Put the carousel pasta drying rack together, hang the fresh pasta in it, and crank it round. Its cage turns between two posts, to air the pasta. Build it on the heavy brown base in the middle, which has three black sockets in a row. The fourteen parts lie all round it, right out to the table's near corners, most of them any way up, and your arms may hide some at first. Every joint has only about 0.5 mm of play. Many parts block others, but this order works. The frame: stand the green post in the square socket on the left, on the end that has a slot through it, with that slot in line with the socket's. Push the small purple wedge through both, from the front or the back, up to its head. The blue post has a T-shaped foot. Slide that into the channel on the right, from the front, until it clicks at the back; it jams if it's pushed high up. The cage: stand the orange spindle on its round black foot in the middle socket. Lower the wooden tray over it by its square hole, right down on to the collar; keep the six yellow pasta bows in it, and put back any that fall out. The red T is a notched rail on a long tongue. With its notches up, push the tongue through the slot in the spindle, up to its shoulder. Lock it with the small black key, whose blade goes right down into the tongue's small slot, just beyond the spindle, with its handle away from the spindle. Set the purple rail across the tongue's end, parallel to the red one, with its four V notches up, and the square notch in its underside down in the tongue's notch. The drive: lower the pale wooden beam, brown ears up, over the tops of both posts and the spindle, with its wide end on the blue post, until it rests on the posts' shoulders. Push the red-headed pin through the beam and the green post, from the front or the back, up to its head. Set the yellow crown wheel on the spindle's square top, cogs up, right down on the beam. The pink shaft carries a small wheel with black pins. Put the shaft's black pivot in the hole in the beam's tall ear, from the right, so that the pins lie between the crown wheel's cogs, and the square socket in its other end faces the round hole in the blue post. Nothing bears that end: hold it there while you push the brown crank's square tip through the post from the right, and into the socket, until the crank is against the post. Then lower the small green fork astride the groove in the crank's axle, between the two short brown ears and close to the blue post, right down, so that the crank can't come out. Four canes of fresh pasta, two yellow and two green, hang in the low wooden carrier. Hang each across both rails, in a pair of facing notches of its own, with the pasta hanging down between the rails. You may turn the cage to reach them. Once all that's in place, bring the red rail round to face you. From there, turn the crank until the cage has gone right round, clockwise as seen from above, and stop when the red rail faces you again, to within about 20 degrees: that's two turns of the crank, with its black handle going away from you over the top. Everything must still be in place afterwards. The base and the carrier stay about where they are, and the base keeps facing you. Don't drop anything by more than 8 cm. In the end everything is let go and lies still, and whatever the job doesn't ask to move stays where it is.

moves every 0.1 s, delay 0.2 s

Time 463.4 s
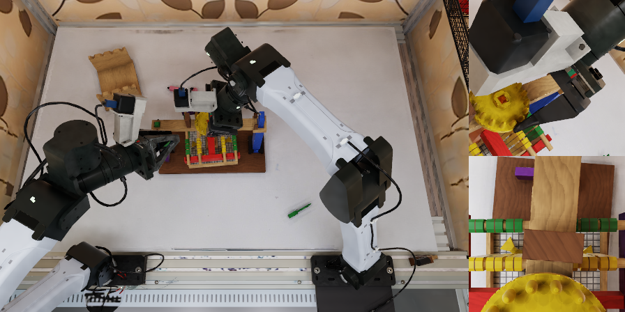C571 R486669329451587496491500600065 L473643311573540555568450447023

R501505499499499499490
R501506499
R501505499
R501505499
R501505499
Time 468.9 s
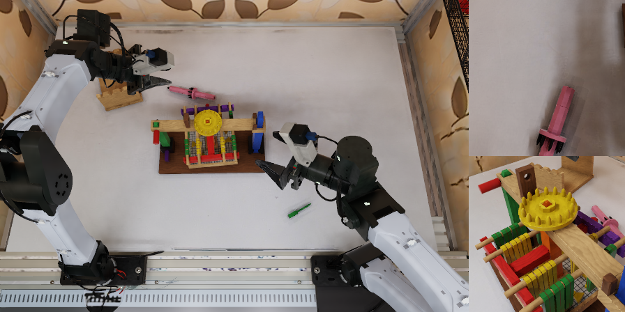C571 R517659312416525549552510585075 L462672364573564522504528404033

R496493509504503504500 L491537516504512510500
R497494506504502504500 L493528508501509507500
R498495504503502503500 L494524506500507506500
R499496504503501502500 L494522504499506505500
R498496504 L494522504499506504500
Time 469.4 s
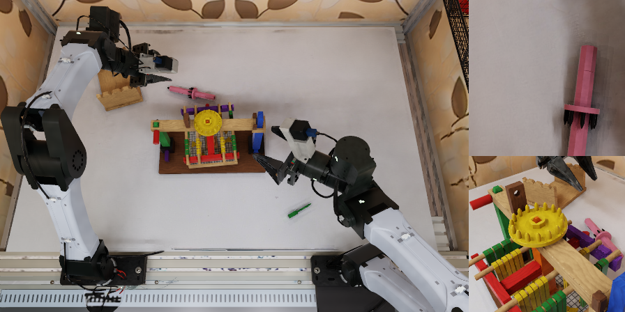C571 R516658314417521551554510584075 L460683372569570520488538408033

R498496503 L494524503497505504500
R499497502 L494522501496504503500
R499498501 L495518499496503503500
L496516498496502502500
L496516498495502502500
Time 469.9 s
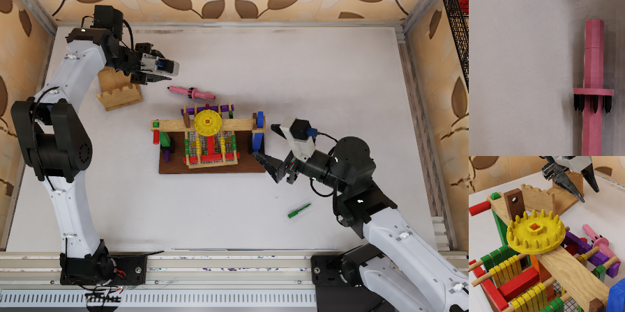C571 R516657314417519552554509584075 L459687376567572519480542411033

L496518499495502502500
L496519499495502502500
L496517496494501501500
L496514494494500501500
L497511494494500500500
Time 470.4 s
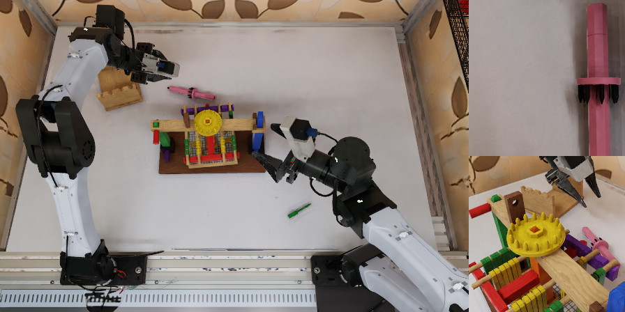C571 R516657314417519552554509584075 L459690378566573519477543413033

L497510494494500500500
L497510494494500500500
L497510494493499500500
L497509494494499500500
L498507495495500500500
